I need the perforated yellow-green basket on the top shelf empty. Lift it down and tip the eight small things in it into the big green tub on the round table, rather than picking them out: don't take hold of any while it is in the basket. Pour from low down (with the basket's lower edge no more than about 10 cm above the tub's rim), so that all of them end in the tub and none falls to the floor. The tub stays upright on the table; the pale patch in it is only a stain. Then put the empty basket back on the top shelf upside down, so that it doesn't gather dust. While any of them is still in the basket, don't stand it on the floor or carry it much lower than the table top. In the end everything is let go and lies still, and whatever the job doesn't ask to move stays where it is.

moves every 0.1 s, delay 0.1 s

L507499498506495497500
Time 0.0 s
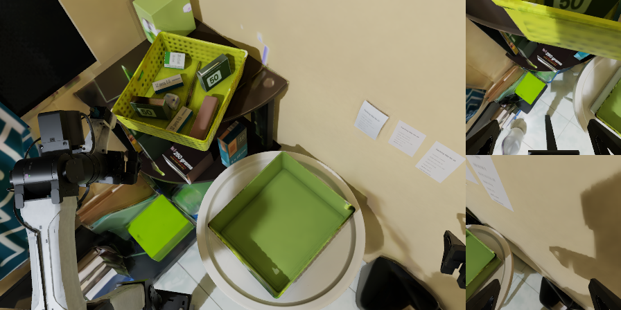C564 R596669283514556582598501482095 L422668331507587548599500485095

L514499496511490493500
L520496495516485490500
L521488498521482488500
L519486503522480486500
L518488506521478485500
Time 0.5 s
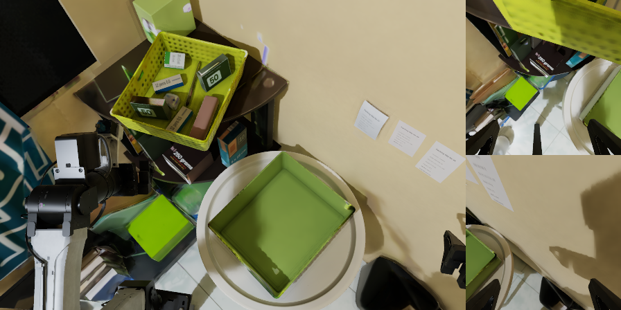C564 R596669283514556582598501482095 L431670326510578562599490497095

L517488507521478484500
L517487507521477483500
L514486507521476481500
L514485508521476480500
L513485508521476479500
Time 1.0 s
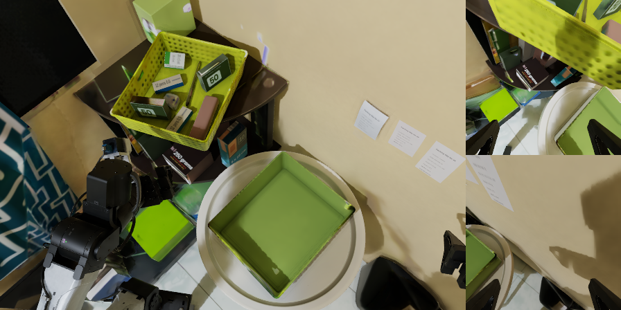C564 R596669283514556582598501482095 L442670324510562578595472511095

L513485508521476478500
L512484508521476477500
L512483508520476476500
L512483507520476475500
L512483506520477474500
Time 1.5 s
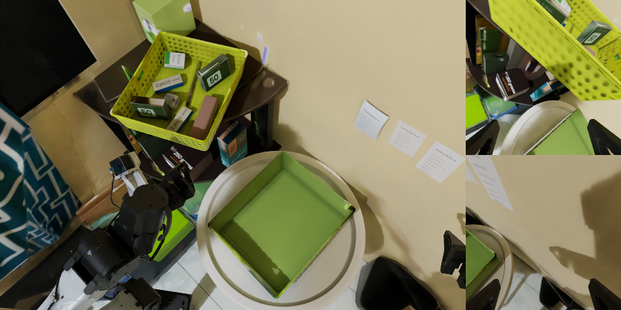C564 R596669283514556582598501482095 L451669324507544590582446520095

L512486506519478474500
L512487507518479474500
L514488506518480473500
L514488505518482473500
L515489504517483472500
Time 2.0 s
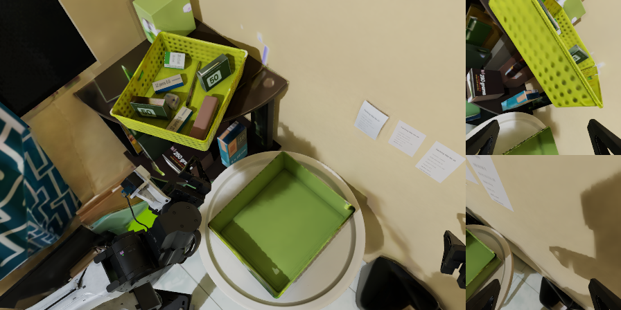C564 R596669283514556582598501482095 L460668325501528596563425521095

L515488504517484471500
L516489504517485471500
L517491504516487471500
L514490503515488471500
L513489502514490474500
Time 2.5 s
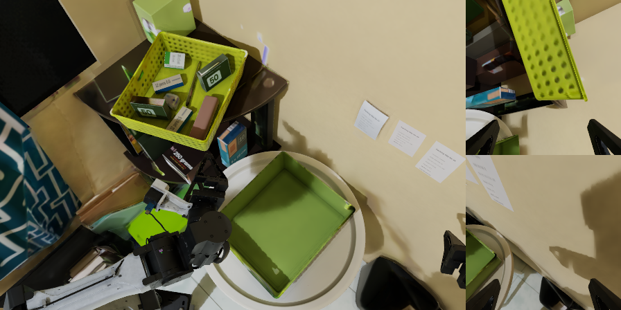C564 R596669283514556582598501482095 L470669326494512599533407514095

L510491502512492477500
L505492501509494483500
L503493501507495486500
L504494500506496488500
L507497500505496489500
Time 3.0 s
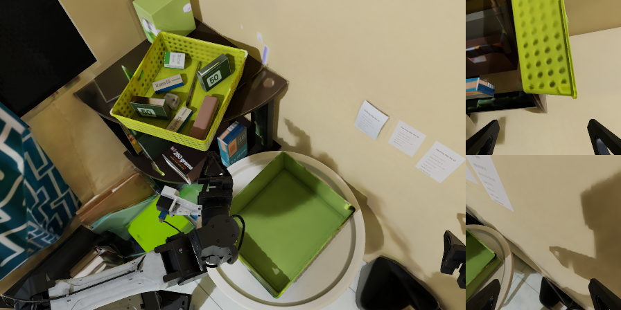C564 R596669283514556582598501482095 L473667327490505599515401506095

L508500500505497489500
L507499500505497489500
L505499500504497490500
L502498500503498493500
L501499499502498496500
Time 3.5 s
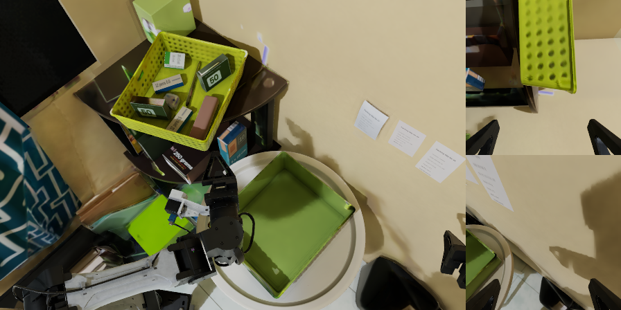C564 R596669283514556582598501482095 L476667327488502599504400502095

L500499499
hold
L500502499
L500503499
L501503500
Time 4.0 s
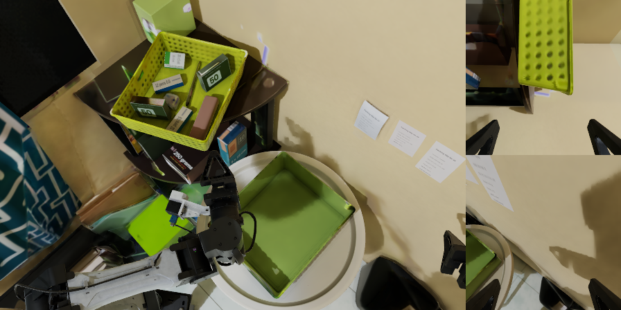C564 R596669283514556582598501482095 L475666327486501599501400501095

L501502500
hold
hold
hold
hold
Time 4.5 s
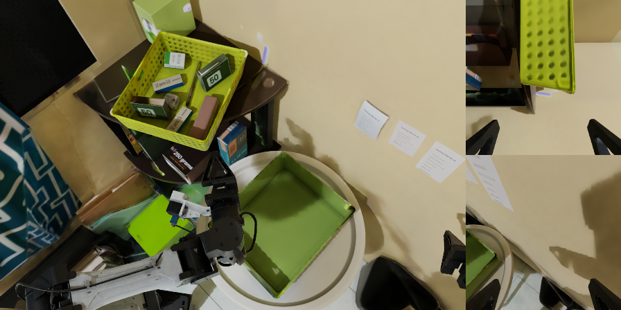C564 R596669283514556582598501482095 L476667327486501599502400501095

L496498509
L492496518500498500500
L489496526
L488496530500498500500
L492495530500499500500
L494493530
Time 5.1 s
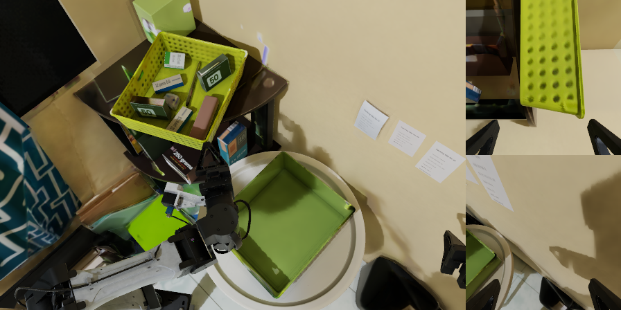C564 R596669283514556582598501482095 L470668335480501598504400502095

L494491530501501498500
L493491531501500498500
L493491531
L494491531502500497500
L497490521502501497460
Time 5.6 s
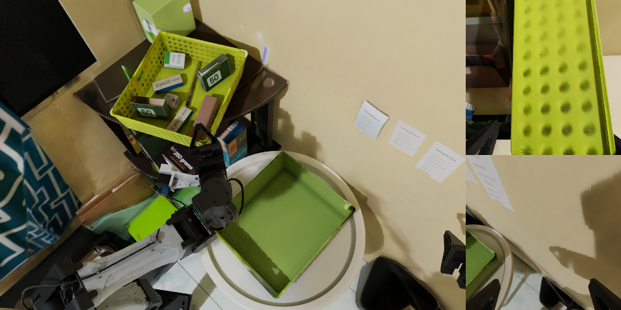C564 R596669283514556582598501482095 L465668348476502597504400503086

L502489513502502497460
L502496506500502500477
L501500505499502501484
L501500505499502501484
L501500505499502501484
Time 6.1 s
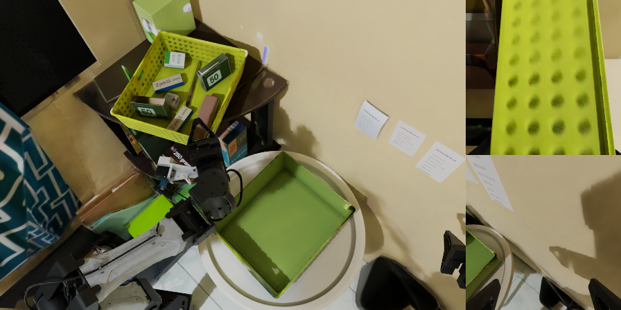C564 R596669283514556582598501482095 L466666349476501597501400501070

L503488500500502501490
L504476494502501501490
L505464489503501502490
L504454485505500501490
L502457486506500500490
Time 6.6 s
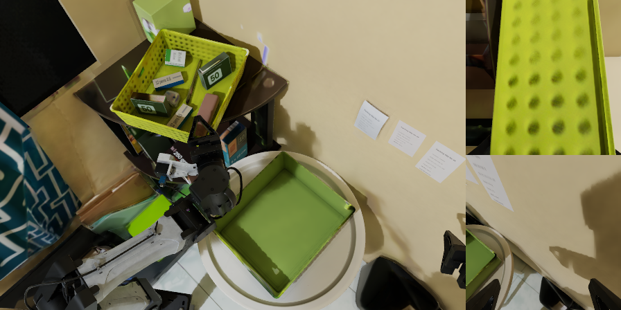C564 R596669283514556582598501482095 L467664349477502597506400504070

L498462488507500497490
L494465490507499494490
L493467491507498493490
L493467492508498493490
L493468492508498492490
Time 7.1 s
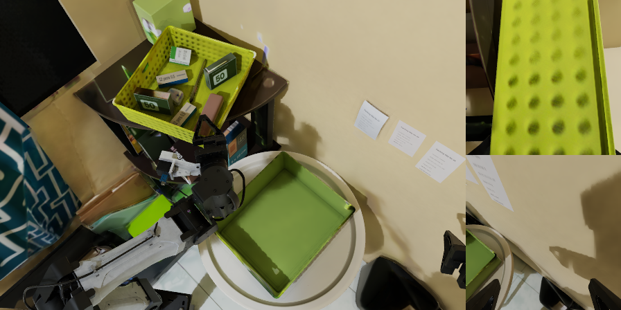C564 R596669283514556582598501482095 L469662348479502598511401505070

L493469492508498492490
L493472494508498491490
L495479496507499491490
L498488499504500494490
L501497501502501497490
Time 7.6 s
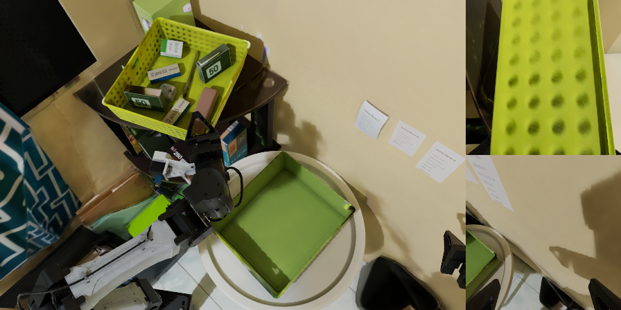C564 R596669283514556582598501482095 L466654346476497597504400498070

L504501502
L504502502
L504503502
L504504502
L504504502
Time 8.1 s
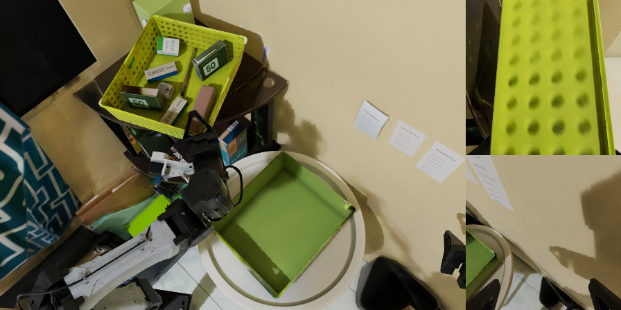C564 R596669283514556582598501482095 L466653346476497597503400497070

L503504501
L502504501
L501504501
L500504501
L500504501
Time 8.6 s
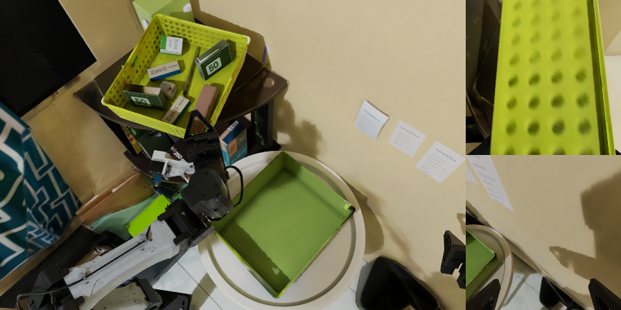C564 R596669283514556582598501482095 L467653346478496597503400497070

L500504500
L501504500
L500504500
L500504501
L501495491497507502490
L502486480495515503490
L502478471495522504490
L502471466496526504490
L503476467497527505490
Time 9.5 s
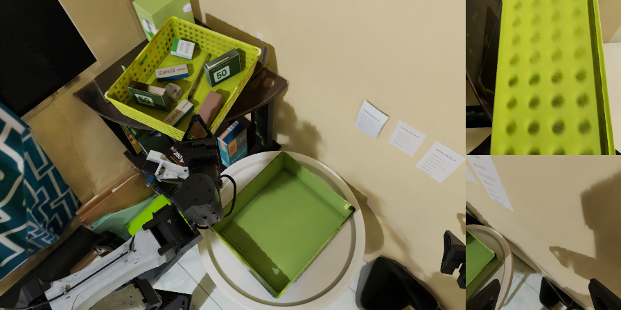C564 R596669283514556582598501482095 L467649338499502600508400502070

L505483470497527508490
L508489472498527510490
L508492473501527511490
L506498473504526511490
L504504473507525510490
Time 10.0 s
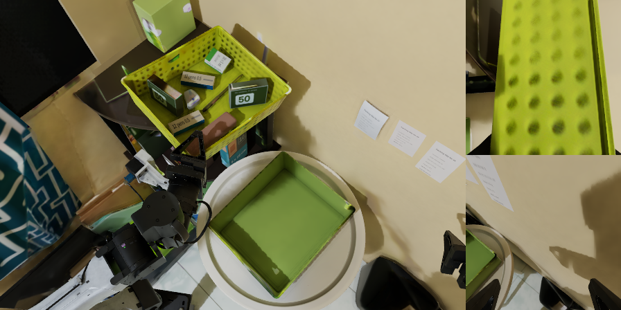C564 R596669283514556582598501482095 L470649329531508595519402502070

L503514474509524511490
L505518475511525511490
L507519477514525510490
L508516476517525509490
L510522478518525511490
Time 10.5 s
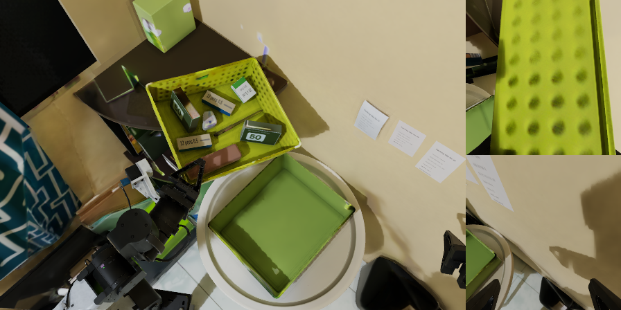C564 R596669283514556582598501482095 L468662319557508582531406488070

L513527479519525513490
L512525484520524515490
L512525487521523516490
L508521500522521516490
L505518510524520516490
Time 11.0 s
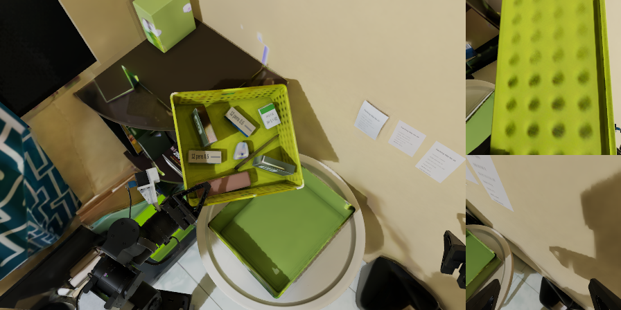C564 R596669283514556582598501482095 L470675316574507566539415465070

L501508521527516515490
L498500524530514514490
L495492519532509514490
L491485514534504514490
L489481508534501514490
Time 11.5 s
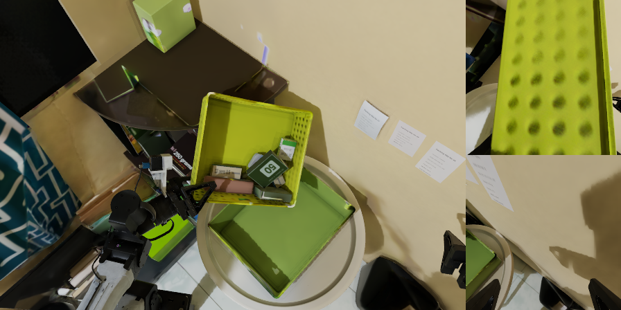C564 R596669283514556582598501482095 L469684324584510553544432441069

L488477507536500514490
L488476505537500515490
L489476502538501515490
L491477500538502516490
L491478498538503516490
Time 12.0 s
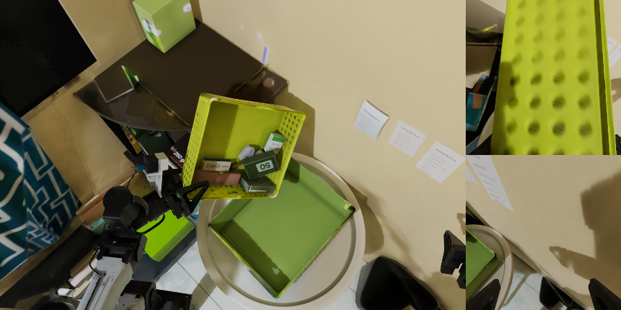C564 R596669283514556582598501482095 L464684327583509556554460426069

L494480497538503517490
L494482500538501518490
L494483499539498518490
L496483497537497518490
L500482490536498518490
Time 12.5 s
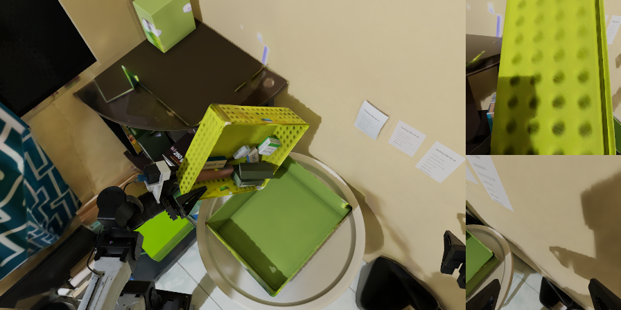C564 R596669283514556582598501482095 L463682325584506553553497416069

L502482486536499518490
L508487479533499518490
L514494475530499518490
L520499471527498516490
L522501471525496515490
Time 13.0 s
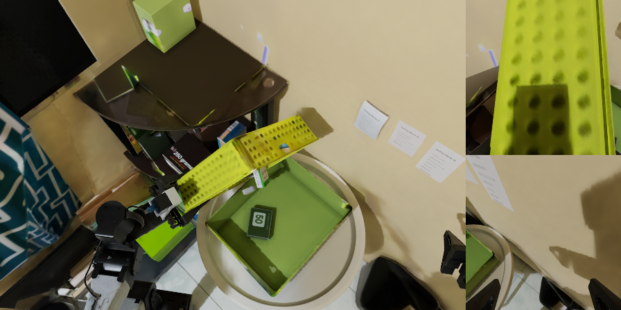C564 R596669283514556582598501482095 L468677315586501551546540421069

L517505480519494513490
L515508484518491514490
L513508487519489514490
L506510495515488512490
L504509497515488511490
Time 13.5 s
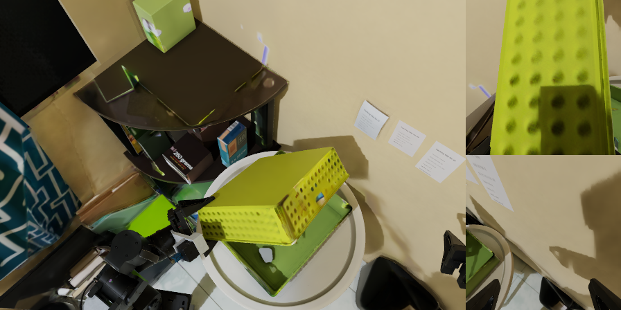C564 R596669283514556582598501482095 L480676298590499543533566432069

L501509502514486511490
L504509499514487511490
L501508501511490509490
L498509506509489508490
L497509508508489507490
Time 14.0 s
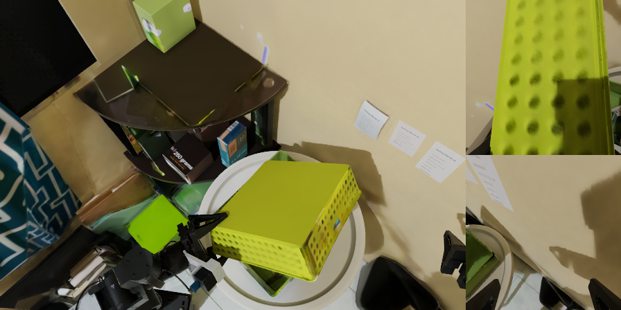C564 R596669283514556582598501482095 L483676294588500548530579446069

L499509504507491507490
L501509501507493506490
L501509502506493506490
L501509503506493506490
L501508502506493505490
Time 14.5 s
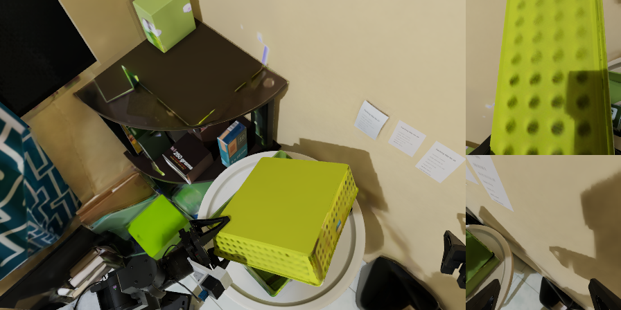C564 R596669283514556582598501482095 L485677291587501550525585454069

L500506504505494503490
L498505506503494502490
L497503508501494500490
L497502507501495500490
L498502506500496499490
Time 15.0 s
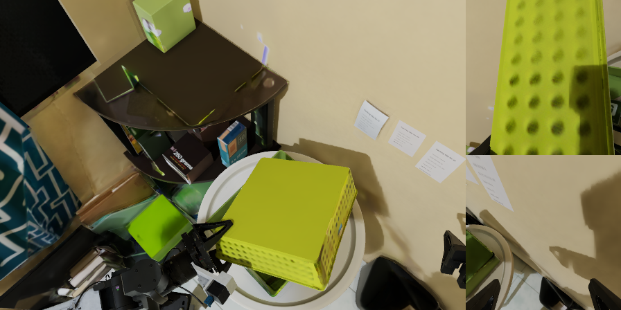C564 R596669283514556582598501482095 L485679291586502551523588458069

L498502506500496499490
L499502504500497499490
L499502503
hold
hold
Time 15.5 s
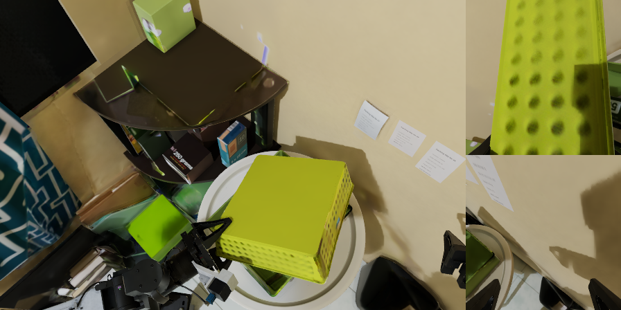C564 R596669283514556582598501482095 L485679292584501554525588459069

hold
hold
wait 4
L493477502505495504490
L486455504510490507490
L477436510514484510490
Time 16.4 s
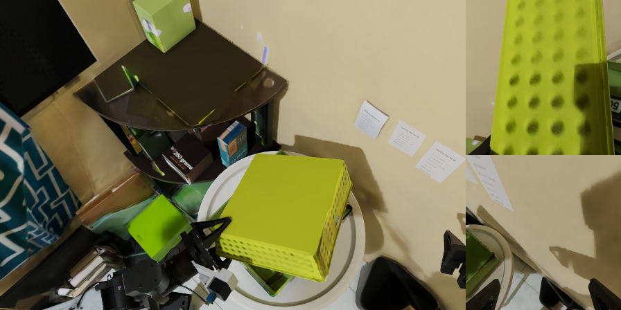C564 R596669283514556582598501482095 L484676293582502557524590463069

L471430515516480511490
L465447524515476514490
L463466528513474518490
L461487530510473520490
L458497531508473518490
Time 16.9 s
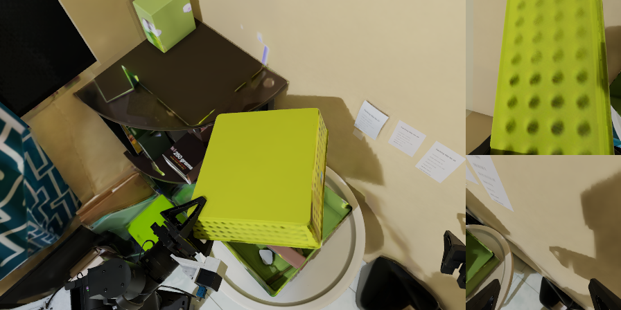C564 R596669283514556582598501482095 L472651301563495577523597488069

L467502523505480514490
L467501522504482511490
L466499523504484508490
L463499524504484507490
L465500526504485506490
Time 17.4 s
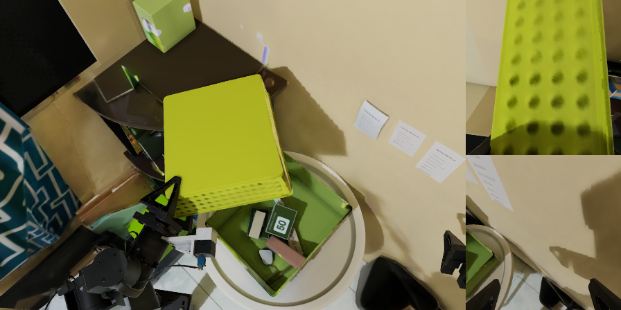C564 R596669283514556582598501482095 L457652313538495592515599499069

L473503525503488507490
L477505528502490507490
L489504519501495505490
L496503524502496504490
L501503530502496504490
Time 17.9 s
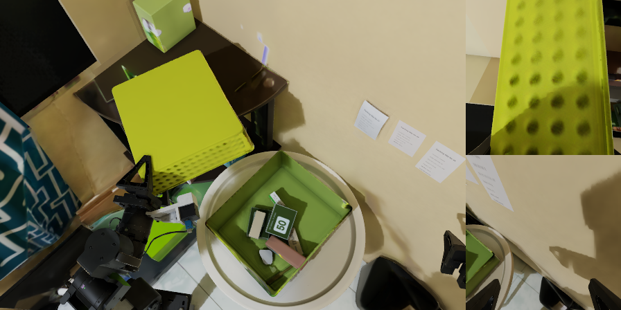C564 R596669283514556582598501482095 L447654323522496598509600502069

L498503540503493504490
L497500530503494503490
L500497528504495502490
L503494530505496502490
L502492533506495501490
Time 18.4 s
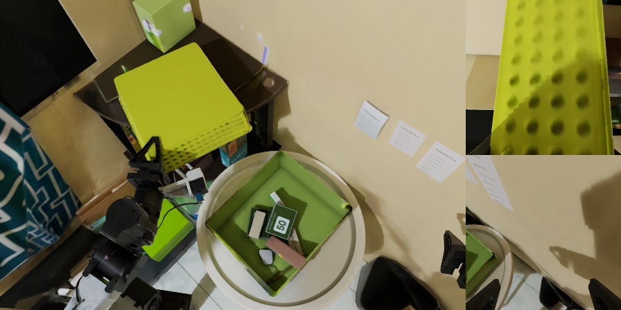C564 R596669283514556582598501482095 L447659337513499599503600501069

L500496532505495500490
L500496525505497500490
L498493518505498499490
L499494514505499500490
L500493509504500500490
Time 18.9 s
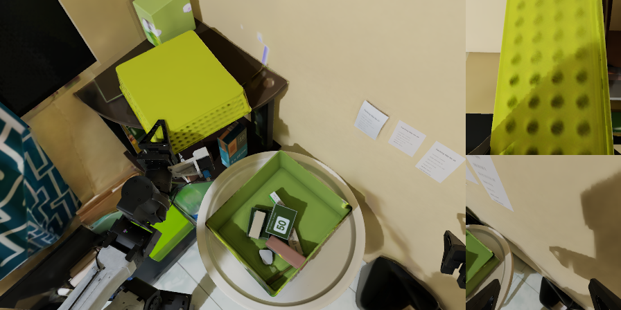C564 R596669283514556582598501482095 L448663349507499600501600501069

L501496506504501500490
L500498504503501500490
L500502504
L501505504
L501506504
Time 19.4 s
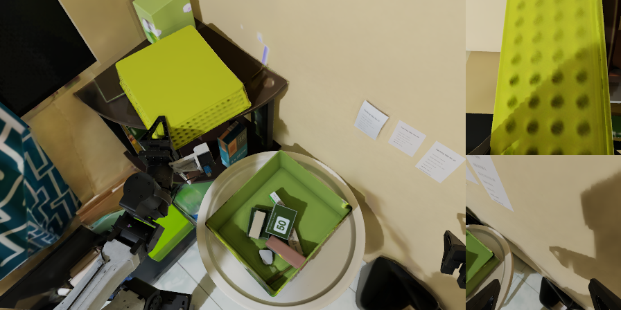C564 R596669283514556582598501482095 L448664350507497600502600503069

L500506505
L500503504
L500502502
L501502501
L500502501
